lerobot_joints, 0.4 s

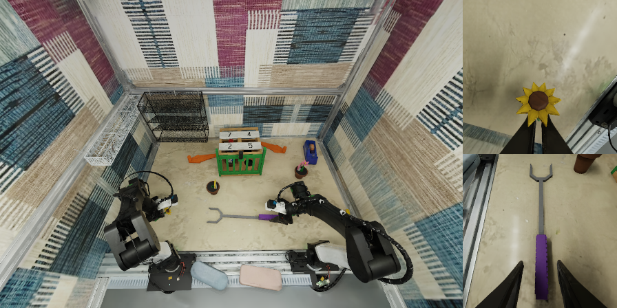R joints 13 72 31 -33 -42 -67, 185 -146 54, 4 69 -72, 100 -7 -2, 51. L joints 30 80 51 -64 10 96, 191 381 67, 3 -17 -98, -91 -40 4, 6. Camera -124 30 897, 64 1 -77, -1 -100 -2
{"right_j1.pos": 13.1, "right_j2.pos": 71.9, "right_j3.pos": 30.6, "right_j4.pos": -32.8, "right_j5.pos": -41.8, "right_j6.pos": -66.8, "right_grip.pos": 55, "left_j1.pos": 29.6, "left_j2.pos": 79.8, "left_j3.pos": 50.5, "left_j4.pos": -63.8, "left_j5.pos": 10.1, "left_j6.pos": 96.5, "left_grip.pos": 7}

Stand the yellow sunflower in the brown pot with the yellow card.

{"right_j1.pos": 13.1, "right_j2.pos": 71.9, "right_j3.pos": 30.6, "right_j4.pos": -32.7, "right_j5.pos": -41.8, "right_j6.pos": -66.8, "right_grip.pos": 54, "left_j1.pos": 26.0, "left_j2.pos": 87.2, "left_j3.pos": 59.1, "left_j4.pos": -68.8, "left_j5.pos": 25.7, "left_j6.pos": 99.2, "left_grip.pos": 0}
